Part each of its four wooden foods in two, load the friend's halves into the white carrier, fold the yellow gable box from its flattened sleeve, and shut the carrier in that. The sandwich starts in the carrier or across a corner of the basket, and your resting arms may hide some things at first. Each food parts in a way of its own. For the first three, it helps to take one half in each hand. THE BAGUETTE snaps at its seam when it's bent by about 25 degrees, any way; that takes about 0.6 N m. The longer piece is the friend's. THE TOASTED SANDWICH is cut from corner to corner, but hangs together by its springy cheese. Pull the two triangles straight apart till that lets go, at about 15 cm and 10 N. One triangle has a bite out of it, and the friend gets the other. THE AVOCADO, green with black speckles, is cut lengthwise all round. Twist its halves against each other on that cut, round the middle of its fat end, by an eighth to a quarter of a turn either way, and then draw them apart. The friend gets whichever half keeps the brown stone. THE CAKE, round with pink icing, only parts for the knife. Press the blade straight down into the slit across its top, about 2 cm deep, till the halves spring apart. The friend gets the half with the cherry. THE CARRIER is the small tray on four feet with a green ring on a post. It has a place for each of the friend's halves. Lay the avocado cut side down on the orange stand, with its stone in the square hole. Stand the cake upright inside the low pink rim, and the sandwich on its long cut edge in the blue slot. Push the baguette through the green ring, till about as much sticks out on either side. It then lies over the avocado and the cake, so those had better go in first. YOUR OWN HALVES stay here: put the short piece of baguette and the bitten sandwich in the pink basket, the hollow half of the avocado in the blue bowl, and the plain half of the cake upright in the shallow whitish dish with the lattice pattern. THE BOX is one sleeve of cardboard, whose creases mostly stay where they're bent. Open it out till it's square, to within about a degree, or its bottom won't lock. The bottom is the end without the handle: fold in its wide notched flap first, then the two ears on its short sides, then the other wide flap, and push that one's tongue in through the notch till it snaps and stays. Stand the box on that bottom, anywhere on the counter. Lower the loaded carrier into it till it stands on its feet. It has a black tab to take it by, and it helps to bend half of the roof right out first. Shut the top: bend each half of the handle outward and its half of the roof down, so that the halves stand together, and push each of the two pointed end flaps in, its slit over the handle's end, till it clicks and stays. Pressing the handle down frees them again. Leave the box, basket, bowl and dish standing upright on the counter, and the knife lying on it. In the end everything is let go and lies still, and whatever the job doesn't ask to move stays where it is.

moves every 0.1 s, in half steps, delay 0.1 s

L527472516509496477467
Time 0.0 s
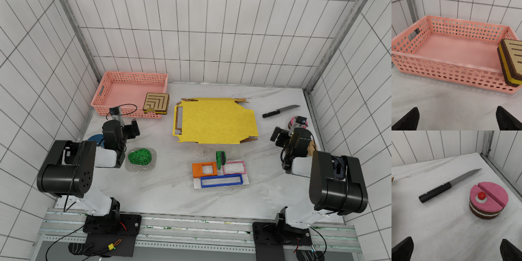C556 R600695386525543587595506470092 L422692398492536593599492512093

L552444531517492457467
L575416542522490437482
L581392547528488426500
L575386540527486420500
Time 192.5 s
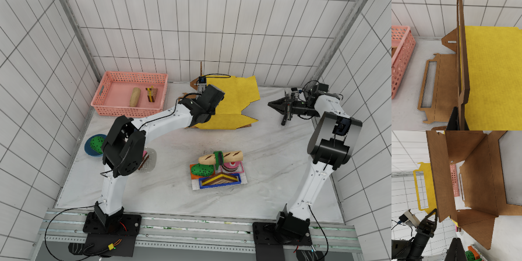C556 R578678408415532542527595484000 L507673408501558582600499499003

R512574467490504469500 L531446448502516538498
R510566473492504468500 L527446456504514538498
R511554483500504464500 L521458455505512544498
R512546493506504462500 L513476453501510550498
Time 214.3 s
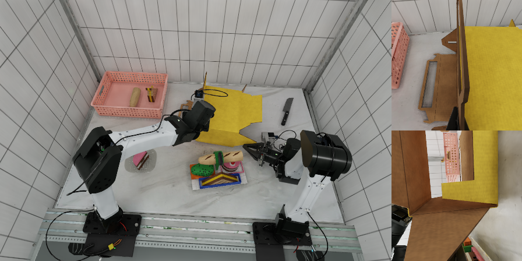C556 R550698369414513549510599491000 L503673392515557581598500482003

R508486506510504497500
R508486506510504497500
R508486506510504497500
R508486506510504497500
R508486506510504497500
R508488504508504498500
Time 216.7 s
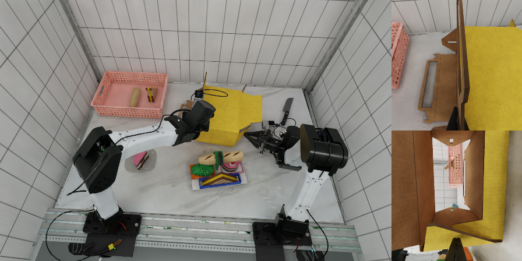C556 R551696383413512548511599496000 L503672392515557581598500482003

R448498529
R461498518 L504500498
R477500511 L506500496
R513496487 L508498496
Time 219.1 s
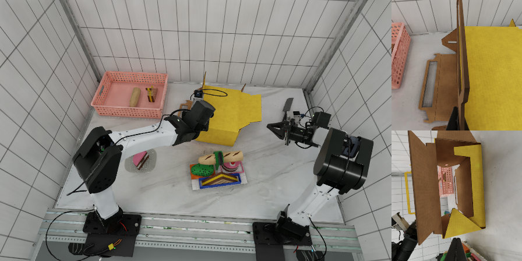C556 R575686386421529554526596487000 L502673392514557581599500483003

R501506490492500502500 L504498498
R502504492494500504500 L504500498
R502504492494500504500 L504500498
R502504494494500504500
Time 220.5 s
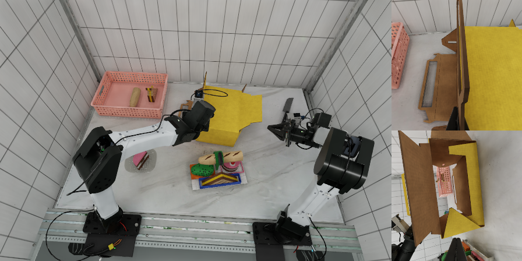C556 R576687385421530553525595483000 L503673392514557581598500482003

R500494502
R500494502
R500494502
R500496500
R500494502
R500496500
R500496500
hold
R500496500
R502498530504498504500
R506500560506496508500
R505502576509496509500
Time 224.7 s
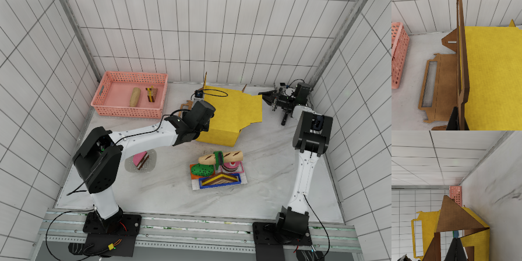C556 R576694439414512550511599496000 L503673392515557581598500482003

R494506504
R498502504
R502500504
R504498504
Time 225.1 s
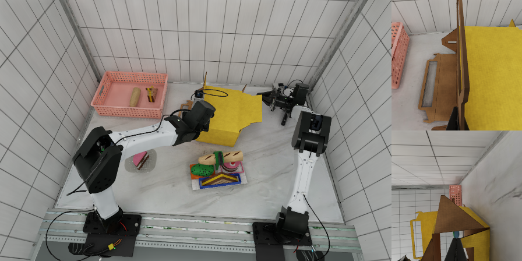C556 R575695439414512549511599494000 L503673392515557581598500482003

R504498504
R502498504
R502498504
R504498504
R504498504
R502498504
R502498504
R502498504
R502498504
R504498504
R502498504
R502498504
R502498504
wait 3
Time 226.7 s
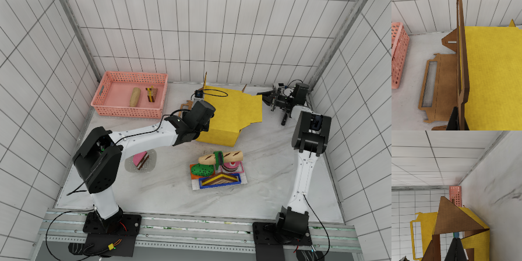C556 R575695440414512549511599494000 L503673392515557581598500482003

R499472510497510490500
R493444520493520478500
R489430525486526471500
R483406525486528465500
R483392523488528463500
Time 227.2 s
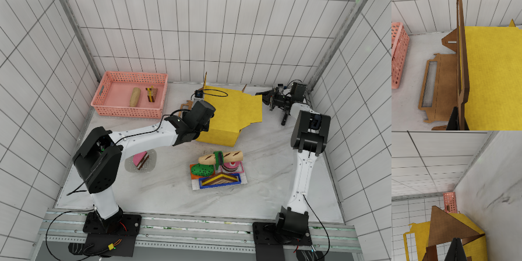C556 R574695443420523555517597484000 L503673392515557581598500482003

R487398519484530463500
R479424515478532467500
R467446512474532472500
R450480509472528476500
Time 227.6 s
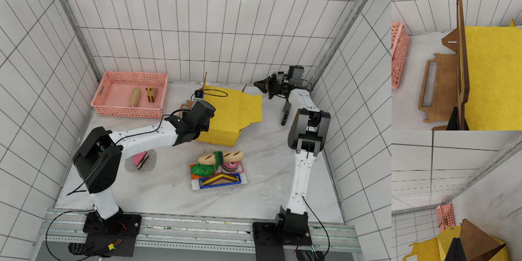C556 R570684448432539562530592475000 L503673392515557581598500482003

R444496505475522481500
R462496502481518487500
R472498504485518489500
R476498503485518491500
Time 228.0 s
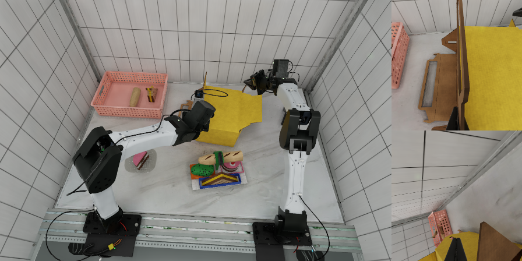C556 R558683450441551563537586464000 L503673392515557581598500482003

R480498507487518491500
R486500505490514495500
R492518500488508495500
R500536494486504495500
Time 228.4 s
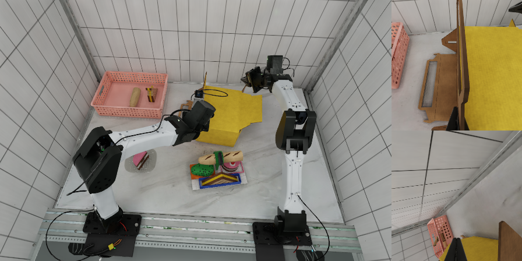C556 R555681452448555565537584460000 L503673392515557581598500482003

R508540494486502495500
R508532492488502497500
R508522492492500496500
R506516494494500494500
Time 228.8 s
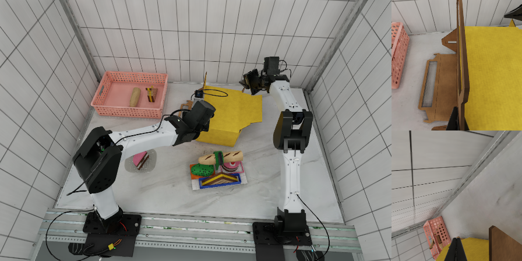C556 R554686452449559563538581455000 L503673392515557581598500482003

R506518496496498494500
R506520496496498494500
R508520494494498494500
R506514494496498494500
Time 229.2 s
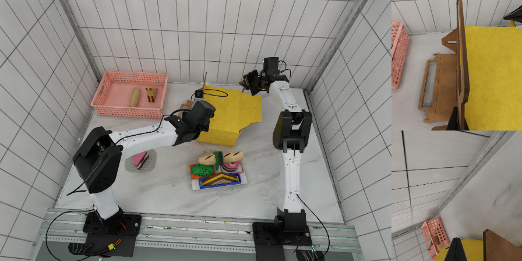C556 R554688452449560562539580454000 L503673392515557581598500482003

R506508494
R506504494
R506504494
R506504494
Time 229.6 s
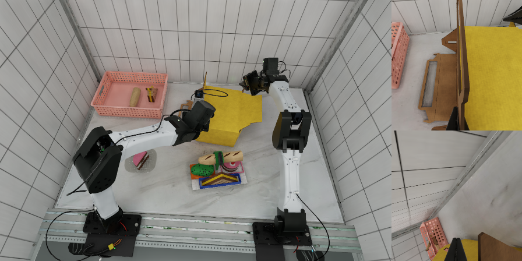C556 R555689452450561561539579453000 L503673392515557581598500482003

R506504494
R506504494
R506504494
R504502494
R502502496
hold
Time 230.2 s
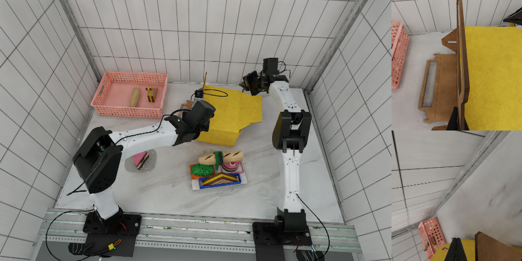C556 R555689452450562561541579453000 L503673392515557581598500482003

hold
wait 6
R515512487496496502500
R531522476494492504500
R540516468500484506500
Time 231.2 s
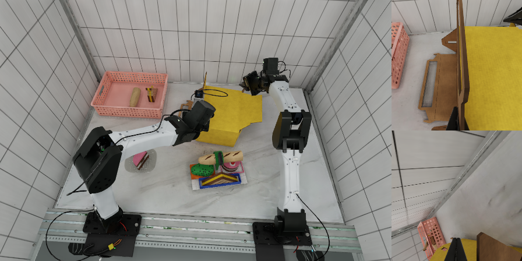C556 R555689451449562560541579454000 L503673392515557581598500482003

R550508461504480506500
R543510455508476508500
R533512454515470511500
R517510453519466517500
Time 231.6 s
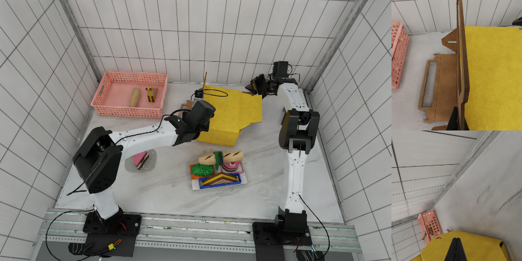C556 R563691447442558557542581459000 L503673392515557581598500482003

R507508455525462523500
R496500460528464530500
R490482469534464538500
R486466471541468544500
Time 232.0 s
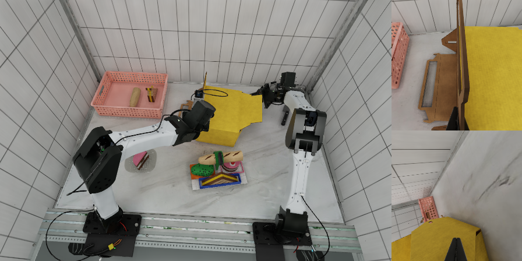C556 R566698440429549550537587467000 L503673392515557581598500482003

R488460469545472545500
R485464457539478544500
R485450453538482540500
R475432455538486530500
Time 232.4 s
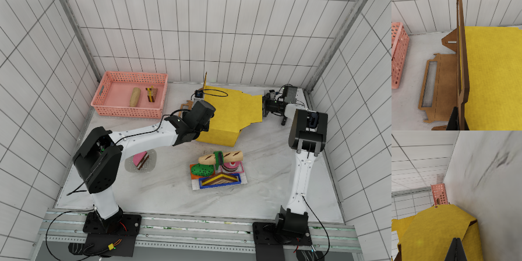C556 R565703433417529548520595478000 L503673392515557581598500482003

R471414458537490520500
R466406464535494510500
R458410470530496502500
R449422477526496500500
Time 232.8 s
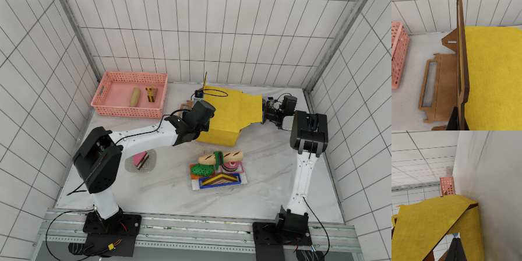C556 R562703426414517549510598485000 L503673392515557581598500482003

R439436482522496501500
R437450492516498501500
R442458502514500501500
R464456506512502501500
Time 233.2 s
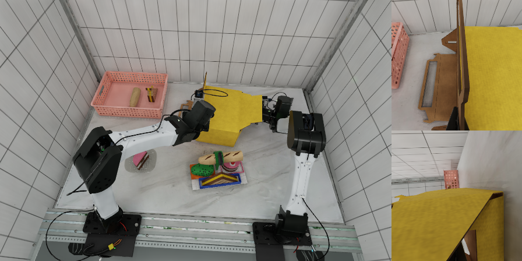C556 R553699423413514547511599489000 L503673392515557581598500482003

R482456505512502501500
R521456485510500501500
R550454467510498501500
R565452454510496501500
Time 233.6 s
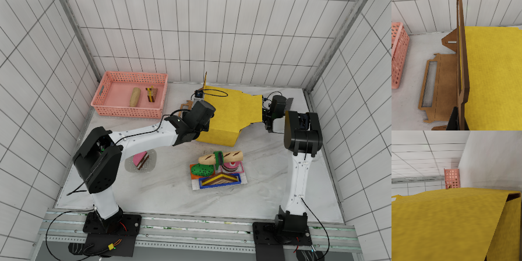C556 R549699423413514547510599490000 L503673392514557581598500482003

R577446449512496499500
R571446444512496497500
R555452445510494497500
R548452439506496494500
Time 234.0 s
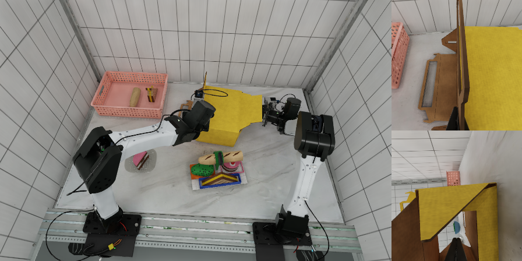C556 R563696418415514550510599490000 L503673392514557581598500482003

R544456439501498490500
R540458439499500488500
R527464450499500490500
R521474455498500492500
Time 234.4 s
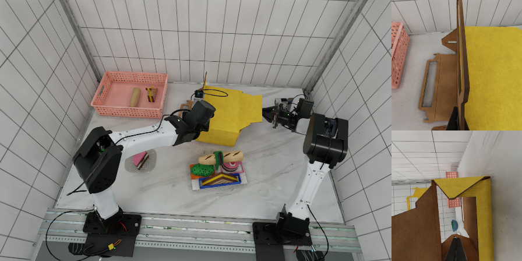C556 R571691412417519552516598489000 L503673392514557581598500482003

R516482459496500492500
R518482463498502492500
R518476469499502490500
R517472475502502492500
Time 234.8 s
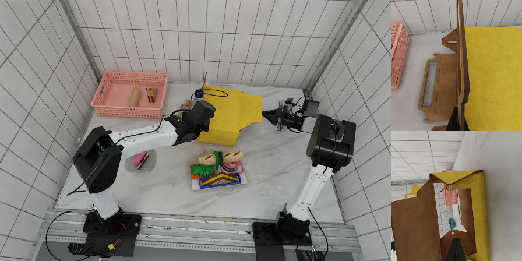C556 R575691407418524552519597485000 L503673392514557581598500482003

R515470477502502492500
R515468481504502492500
R517464485506502492500
R515462487508502494500
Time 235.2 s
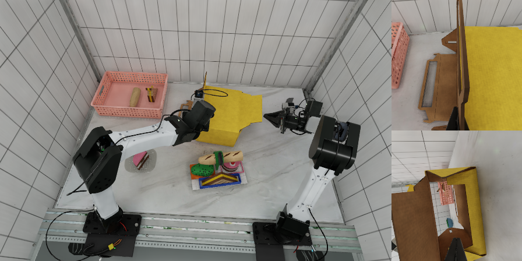C556 R577691404420529552522596481000 L503673392514557581598500482003

R512462493508500496500
R506464498510500495500
R504464500510498497500
R502466500510500497500
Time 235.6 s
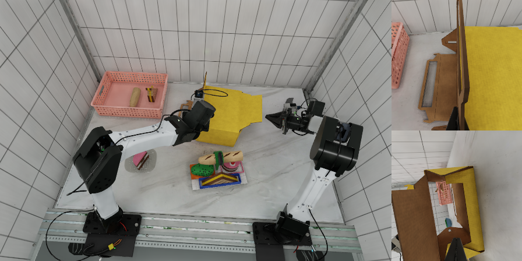C556 R578691403420531552524595480000 L503673392514557581598500482003

R502464500510500497500
R502464500510500497500
R502464500510500499500
R502464500510500499500
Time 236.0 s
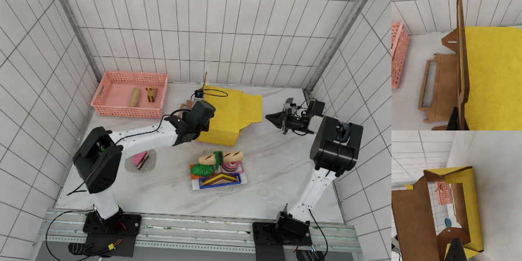C556 R578691403421531552524595479000 L503673392514557581598500482003

R502464500512498499500
R502464500510498499500
R502464500512498499500
R502464500510500499500
R502464502512500499500
R502464502510500499500
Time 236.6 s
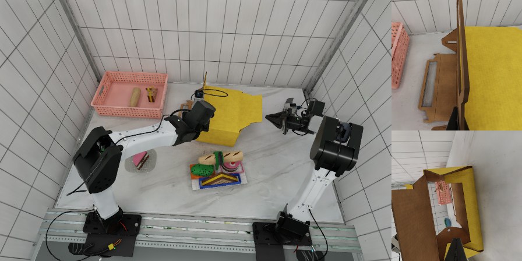C556 R578691402421532552524595479000 L503673392514557581598500482003

R502464502510500499500
R502464500510500499500
R502464500510500499500
R502464500510500499500
R502464500510500499500
R502464500510500499500
R502468500510500499500
R502480500506500502500
R500494498
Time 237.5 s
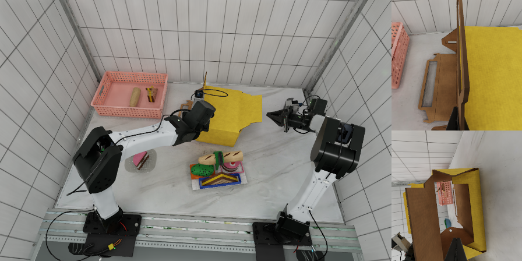C556 R578687403421531554526595484000 L503673392514557581598500482003

R498502498
R498504496
R498504496
R499514524503496510500
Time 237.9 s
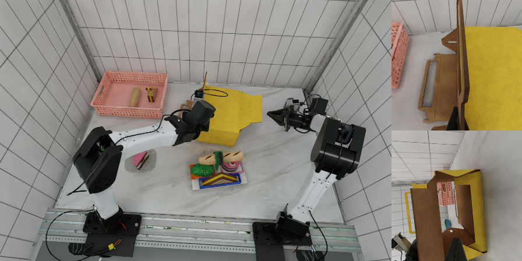C556 R579686403422530554526595484000 L503673392514557581598500482003

R503522552505496516500
R506530566507496518500
R505542578507494520500
R503542580507494522500
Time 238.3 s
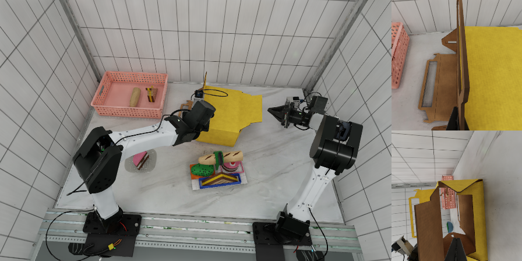C556 R581687410421525556522597487000 L503673392514557581598500482003

R498530570507494518500
R494526568509494517500
R492524565509494515500
R492528565509492515500
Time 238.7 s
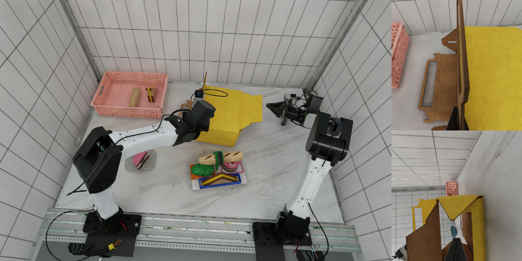C556 R582691421419517556515599491000 L503673392514557581598500482003

R491528545505494512500
R480522531503492510500
R473516524500492508500
R469514524502492506500
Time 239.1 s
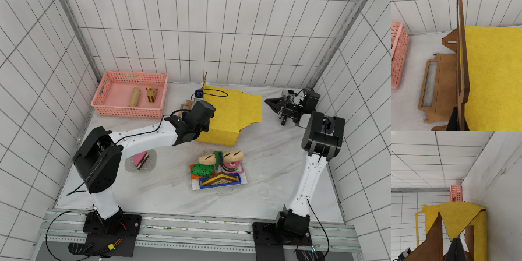C556 R582692428418511556510599495000 L503673392514557581598500482003

R469522520500494506500
R471530516498494506500
R477532515498496506500
R479532517498496504500
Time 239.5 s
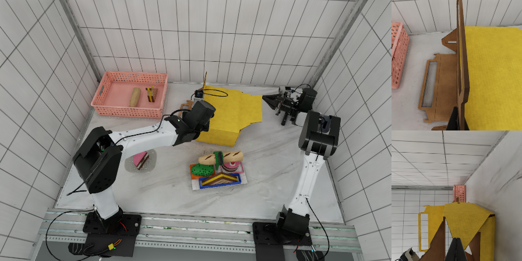C556 R578690431416508554508600498000 L503673392514557581598500482003

R479530515
R481528515
R485532511
R489536509
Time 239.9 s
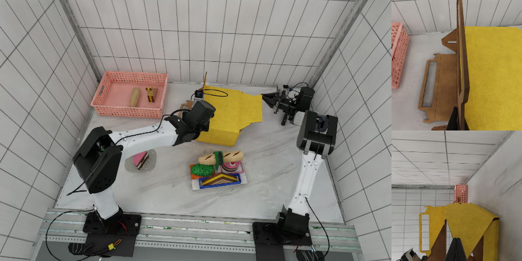C556 R577689433415507553508600499000 L503673392514557581598500482003

R492540506
R494542506
R494540506
R494536504
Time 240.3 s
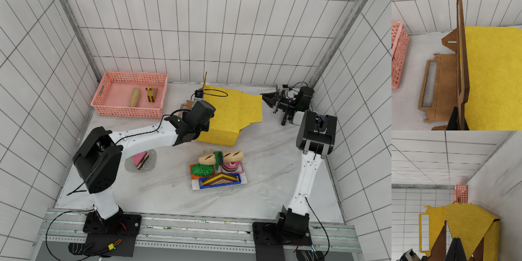C556 R576690433415507552507600499000 L503673392514557581598500482003

R494524504
R494520504
R494520504
R494520504
R494520504
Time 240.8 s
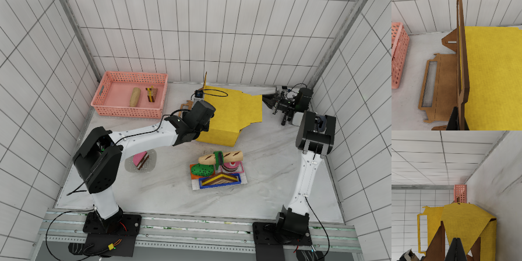C556 R576691433415507552507600498000 L503673392514557581598500482003

R494518504
R496514502
R500506502
hold
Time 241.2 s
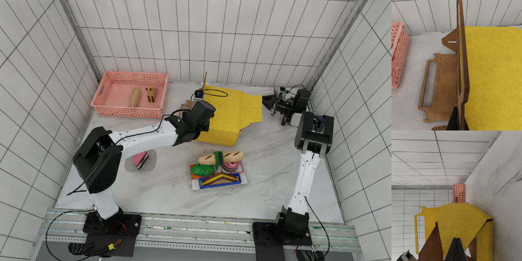C556 R575694434415508552507600497000 L503673392514557581598500482003

R502496500
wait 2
R488496499
R472492498500502502500
R458488495
R449486491502502502500
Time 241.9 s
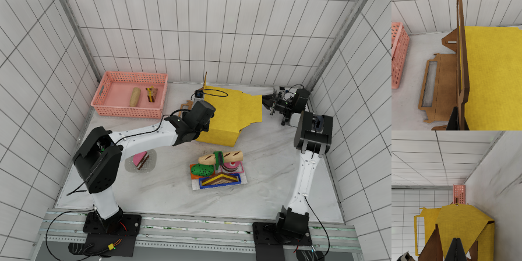C556 R573694434415507553507600497000 L503673392514557581598500482003

R451480491
R456470495506504500500
R473464490506504500500
R485458481508504498500
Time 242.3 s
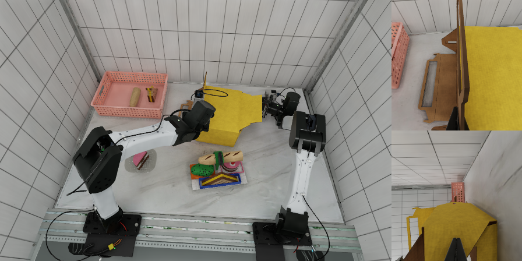C556 R565697433415508552505600494000 L503673392514557581598500482003

R490452475510502497500
R490448473510502497500
R486450475512500497500
R482454475510500497500
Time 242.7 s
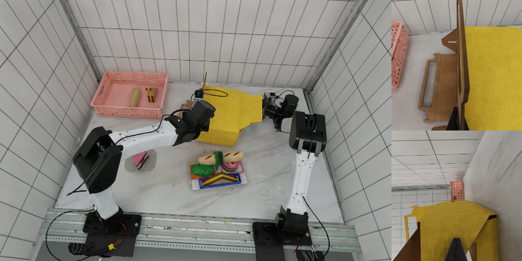C556 R563698430416508554505600493000 L503673392515557581598500482003

R478456475510498499500
R474456476510498499500
R473456480510498499500
R473456480510498499500
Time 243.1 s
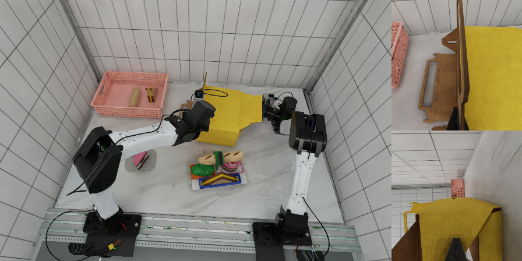C556 R560697427416508554505600494000 L503673392515557581598500482003

R471456484510498497500
R469456484508500498500
R469460488508498498500
R469464492508496498500
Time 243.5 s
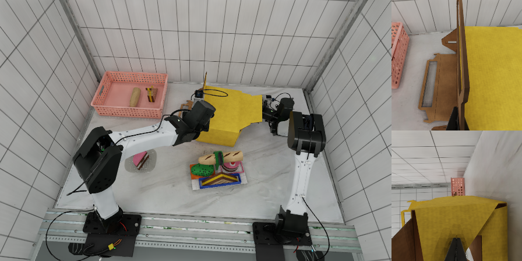C556 R557697426416508554505600493000 L503673392515557581598500482003

R467468492508492500500
R471468492508494500500
R474468494508494500500
R472468496508494500500
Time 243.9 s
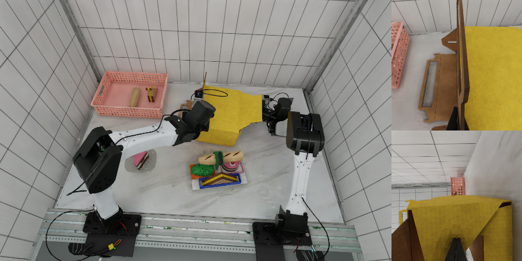C556 R554697426416508554505600494000 L503673392514557581598500483003

R470468496508494500500
R472470496508494500500
R478470495508496500500
R484470495508496500500
